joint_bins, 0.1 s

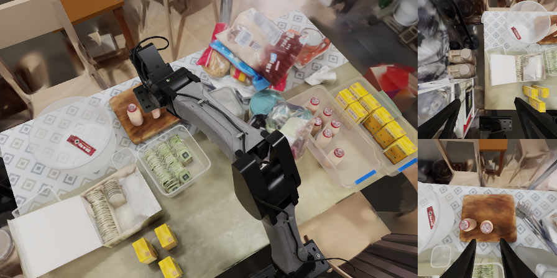R joints 11 121 110 -40 5 5, 552 -146 159, 62 5 -79, 7 -100 -1, 41. L joints 13 78 100 -84 6 12, 280 291 306, 47 1 -88, 1 -100 -1, 92. Camera 76 -56 828, 38 -21 -90, -48 -88 0

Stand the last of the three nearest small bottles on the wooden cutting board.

125 121 123 126 127 127 113 128 128 128 128 128 128 255
